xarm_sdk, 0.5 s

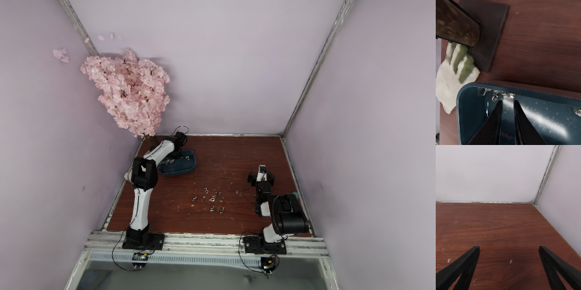R 363 -318 111, 97 -13 -22, -12 -99 7, 93. L 494 258 60, 22 39 -90, 25 -91 -33, 19. Camera -101 -86 930, 63 3 -77, 3 -100 -1
right.set_servo_cartesian([362.7, -317.9, 110.8, 161.8, -76.3, 10.9])
right.set_gripper_position(845)
left.set_servo_cartesian([494.1, 257.7, 59.8, -159.9, -17.5, 9.2])
left.set_gripper_position(175)

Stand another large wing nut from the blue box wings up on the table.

right.set_servo_cartesian([362.7, -317.8, 110.8, 161.7, -76.4, 11.0])
left.set_servo_cartesian([488.5, 259.7, 46.0, -157.2, -15.8, 9.2])
left.set_gripper_position(180)
